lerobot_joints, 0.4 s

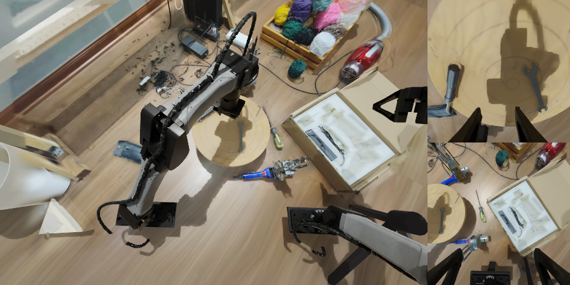R joints -13 76 98 -83 -7 -12, 278 -351 438, 49 1 -87, 2 -100 0, 93. L joints -38 139 132 -85 0 -14, 368 27 204, -2 2 -100, -41 -91 -1, 45. Camera 77 57 762, 31 3 -95, 3 -100 -2
{"right_j1.pos": -12.6, "right_j2.pos": 76.4, "right_j3.pos": 98.5, "right_j4.pos": -83.1, "right_j5.pos": -6.7, "right_j6.pos": -11.9, "right_grip.pos": 100, "left_j1.pos": -37.7, "left_j2.pos": 139.3, "left_j3.pos": 132.1, "left_j4.pos": -84.6, "left_j5.pos": -0.3, "left_j6.pos": -13.6, "left_grip.pos": 49}

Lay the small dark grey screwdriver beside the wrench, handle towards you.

{"right_j1.pos": -12.6, "right_j2.pos": 76.4, "right_j3.pos": 98.5, "right_j4.pos": -83.1, "right_j5.pos": -6.7, "right_j6.pos": -11.9, "right_grip.pos": 100, "left_j1.pos": -31.5, "left_j2.pos": 141.6, "left_j3.pos": 138.3, "left_j4.pos": -89.5, "left_j5.pos": -1.7, "left_j6.pos": 5.5, "left_grip.pos": 49}
